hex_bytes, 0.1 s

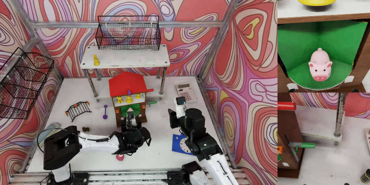R 169 618 387, -24 41 88, 96 0 27, 34. L -45 738 403, -6 31 95, 100 -1 7, 55. Camera 873, 0 78 63, 100 1 0

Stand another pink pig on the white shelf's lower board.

80080080080080080099E7FC80586980E8027FE58E
